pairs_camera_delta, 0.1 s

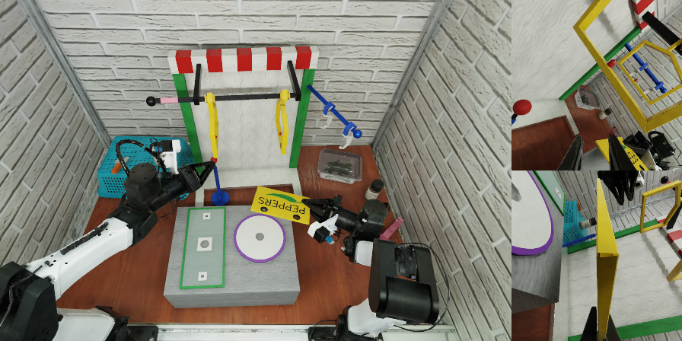R 145 95 820, -89 -36 28, 15 -81 -57, 4. L -130 -12 771, 72 -49 49, 51 -10 -85, 23. Camera 903, 1 -62 -78

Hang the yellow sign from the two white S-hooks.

R: position x=+14 y=-13 z=+4 rotation rx=-12.9 ry=-1.3 rz=+9.3 grip=-4 | L: position x=+9 y=+22 z=-6 rotation rx=+9.4 ry=-4.8 rz=+10.1 grip=+1
